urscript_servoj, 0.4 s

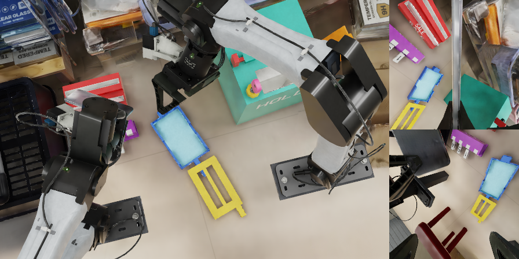R joints 35 105 79 -68 -39 1, 202 22 301, -41 48 -78, 41 -67 -62, 89. L joints -30 46 26 -34 -5 -88, 204 150 269, 55 -21 -81, 69 -43 58, 7. Camera -8 36 1157, 16 -4 -99, -23 -97 0
servoj([0.6144, 1.8357, 1.3844, -1.1881, -0.6800, 0.0106]) # right
rq_move(9) # right
servoj([-0.5263, 0.8015, 0.4473, -0.5975, -0.0922, -1.5433]) # left
rq_move(236) # left

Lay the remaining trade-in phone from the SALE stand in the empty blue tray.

rq_move(6) # right
servoj([-0.8458, 0.6841, 0.3944, -0.5417, -0.1435, -1.6783]) # left
rq_move(255) # left
